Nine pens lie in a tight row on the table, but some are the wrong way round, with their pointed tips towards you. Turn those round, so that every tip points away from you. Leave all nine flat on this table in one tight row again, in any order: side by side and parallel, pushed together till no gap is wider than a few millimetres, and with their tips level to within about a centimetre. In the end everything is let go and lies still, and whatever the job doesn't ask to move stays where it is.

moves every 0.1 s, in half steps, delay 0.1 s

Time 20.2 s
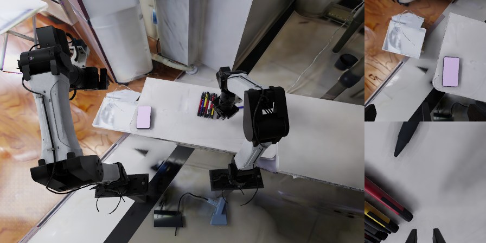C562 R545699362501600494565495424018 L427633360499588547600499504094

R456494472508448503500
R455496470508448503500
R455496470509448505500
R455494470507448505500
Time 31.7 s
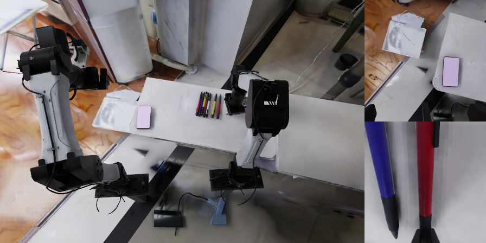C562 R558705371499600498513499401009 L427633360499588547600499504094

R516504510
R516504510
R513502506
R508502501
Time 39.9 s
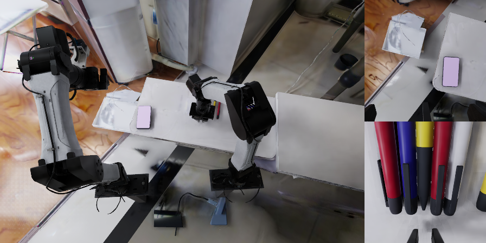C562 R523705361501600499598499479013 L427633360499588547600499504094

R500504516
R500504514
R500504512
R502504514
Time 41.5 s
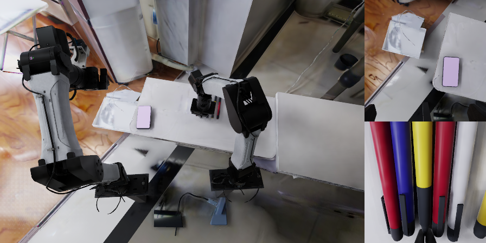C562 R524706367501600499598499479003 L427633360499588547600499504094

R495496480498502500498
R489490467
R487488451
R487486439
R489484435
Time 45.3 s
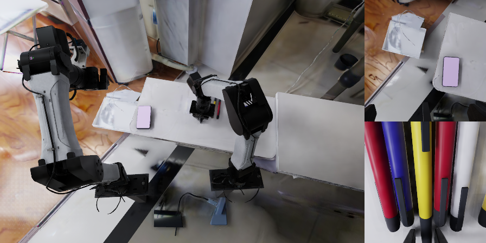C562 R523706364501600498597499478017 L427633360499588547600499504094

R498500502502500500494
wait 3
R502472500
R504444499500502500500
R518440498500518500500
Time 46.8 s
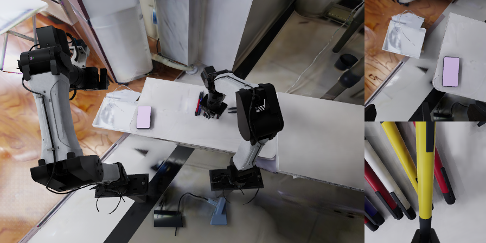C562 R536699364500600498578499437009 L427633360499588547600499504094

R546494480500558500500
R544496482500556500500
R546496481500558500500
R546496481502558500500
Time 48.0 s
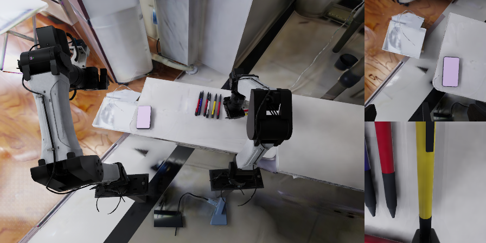C562 R556702365499600499518499402009 L427633360499588547600499504094

R521518507498508500500
R515510506498506500500
R511504509
R512502512
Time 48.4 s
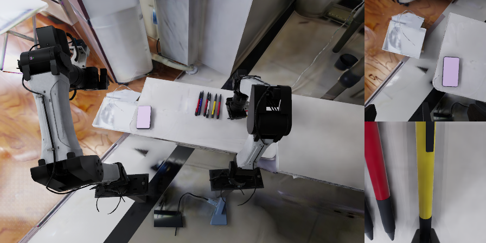C562 R559705365499600498513498401009 L427633360499588547600499504094

R514502512
R516504510
R516502510
R511502507
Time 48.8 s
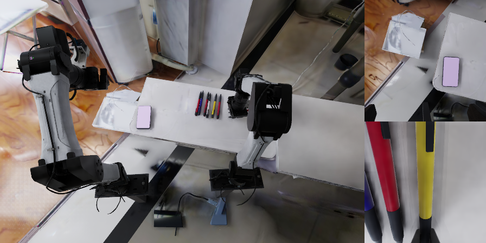C562 R561706368499600498512498401009 L427633360499588547600499504094

R506500503
hold
hold
hold
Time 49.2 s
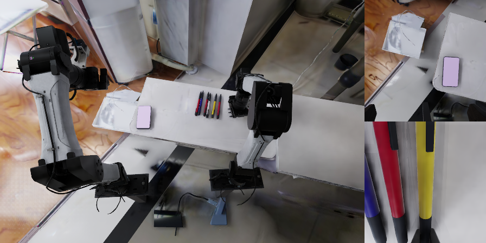C562 R562706368499600498513498401009 L427633360499588547600499504094

R500500498500500500510
R500500498500500500510
R500500498500500500507
hold
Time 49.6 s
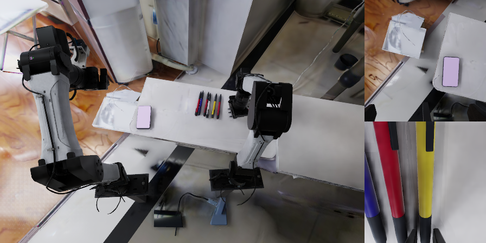C562 R562706368499600498513498401018 L427633360499588547600499504094

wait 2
R500482498
R500466498
R500450498
R500438498
R501448494500458500540
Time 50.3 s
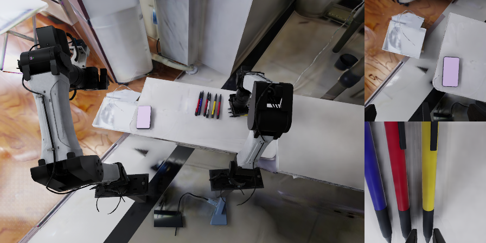C562 R562702370499600499513499401018 L427633360499588547600499504094

R500466488498414498540
R500482484496380499540
R500488486498364498534
R499488492500354498524
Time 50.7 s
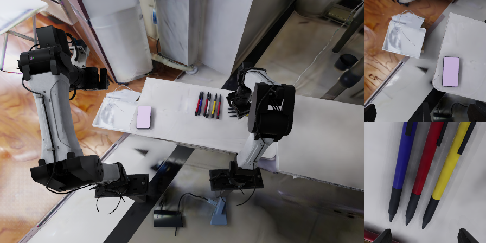C562 R562699369499600498548499412076 L427633360499588547600499504094

R499488494500350500507
R501488494500346500500
R501488494500346500500
R499488494502344500500
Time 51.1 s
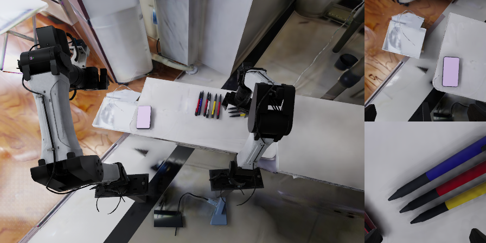C562 R562699369499600498594500465091 L427633360499588547600499504094

R499488496502346500500
R501488496502346500500
R501488496502344500500
R501488496502344500500
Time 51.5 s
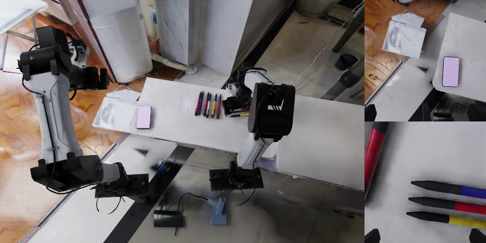C562 R562699369499600498589501546091 L427633360499588547600499504094

R501488496502344500500
R502490498502374500500
R502492500502402500500
R504494501502424500500
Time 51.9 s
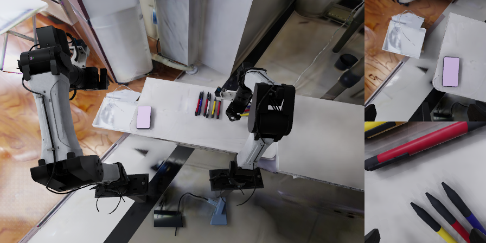C562 R562699369500600498548501588091 L427633360499588547600499504094

R505496505502434500500
R507500507502440500500
R507502509502444500500
R514514512502446500500
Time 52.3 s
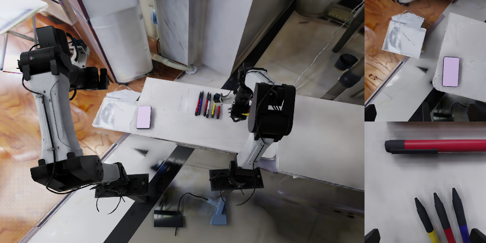C562 R563699369500600499514501599091 L427633360499588547600499504094

R520526513500448500500
R527530517500456500500
R529528516500466500500
R520518513500476500500
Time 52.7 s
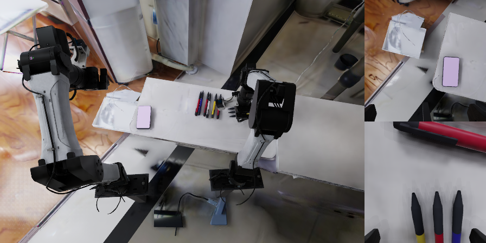C562 R566703371500600499495501600091 L427633360499588547600499504094

R520512513500486500500
R518508514500490500500
R520508511
R513506506
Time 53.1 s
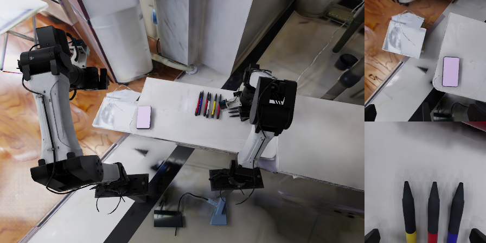C562 R570705373500600500487500599091 L427633360499588547600499504094

R510506503
R510506503
R515508506
R517508506
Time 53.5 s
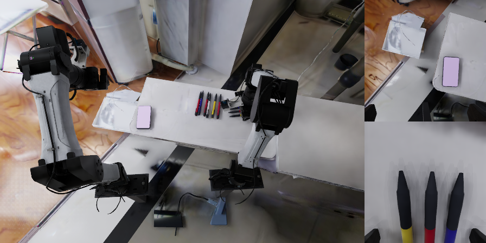C562 R572705374500600500486500599091 L427633360499588547600499504094

R513506504
R506504501
hold
hold
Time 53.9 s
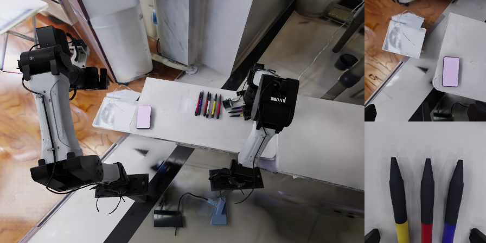C562 R574706375500600501486499599091 L427633360499588547600499504094

R500504498
R499502496
R499502496
R497500496
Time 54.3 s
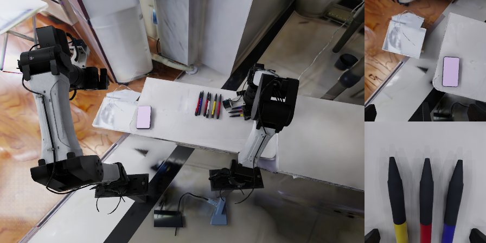C562 R574706375500600500486500599091 L427633360499588547600499504094

R499500496
R499500496
R497500496
R499500496
R499500496
R499500496
R499500496
R499500496
R499500496
R499500496
R499502496
R497502496
R497502494
R499500496
R499500496
R497500496
R497500496
R497502496
R499502496498502500460
R499502496498502500460
R497500496498502500460
R497502494498502500473
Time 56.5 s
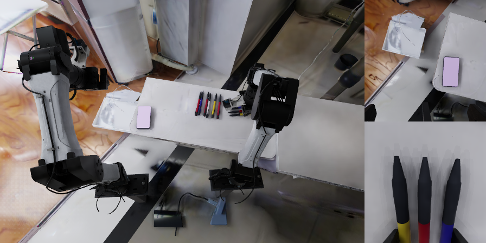C562 R574706376500600500486500599042 L427633360499588547600499504094

R497502494498502500483
R499502494498502500494
R497502494498502500495
R497502494498502500495
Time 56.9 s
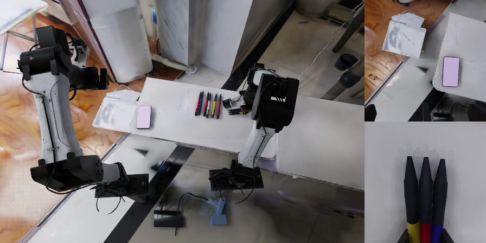C562 R574706376500600500486500599030 L427633360499588547600499504094

R497484494498502500505
R497468494
R497452494
R499440496
R497450494502538500500
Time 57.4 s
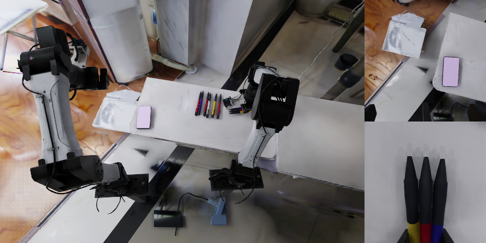C562 R574703376499600498486501599030 L427633360499588547600499504094

R497462492502574500500
R497476490502604500500
R497482494502620500500
R498482498504628497500
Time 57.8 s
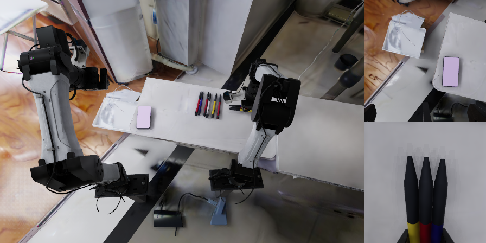C562 R574700375499600498523502597030 L427633360499588547600499504094

R498482498504632497500
R498482500504636497500
R500482500504636497500
R481484495506614497500
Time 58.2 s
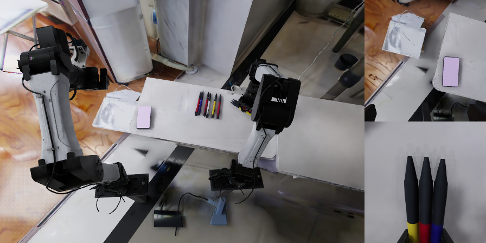C562 R574700374499600497570503571030 L427633360499588547600499504094

R464484489506594497500
R449486483506576497500
R439488480506566497500
R441492482508564499500
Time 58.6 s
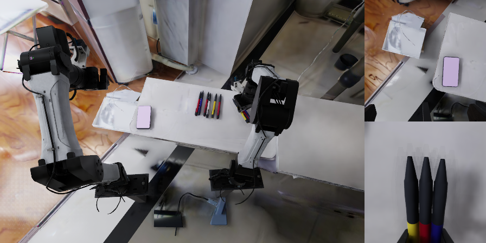C562 R569700372500600496594502535030 L427633360499588547600499504094

R445494481508562499500
R445494485510562499500
R444492490510562499500
R448502503510560499500
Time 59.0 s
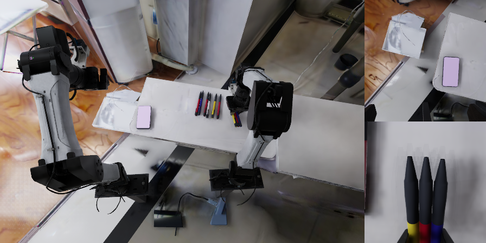C562 R560700368500600494600500509030 L427633360499588547600499504094

R456512514510558499500
R474522532510546499500
R489530540508534501500
R497528537506522501500
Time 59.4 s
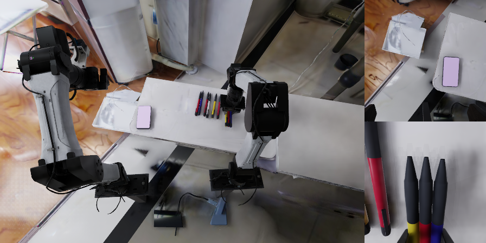C562 R555702369501600495599499486030 L427633360499588547600499504094

R498514545508514501500
R499500551512508500500
R499498549510506501500
R499500535508506501500
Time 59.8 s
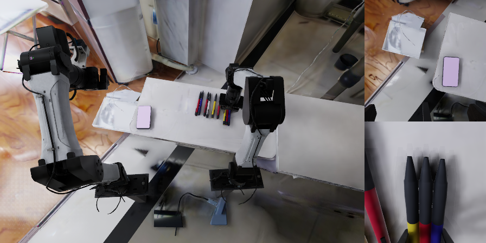C562 R554705373501600495598498481030 L427633360499588547600499504094

R500502526506506501500
R499502524506504501500
R500502530506504501500
R500502532506504501500
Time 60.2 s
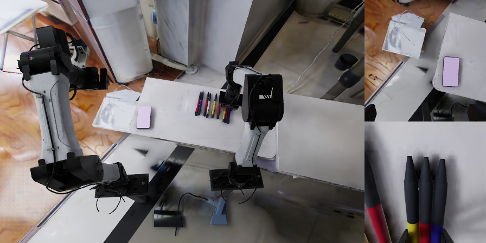C562 R554705376501600496598498481030 L427633360499588547600499504094

R502502530506504501500
R501500520506504501500
R500500514504504501500
R497500510
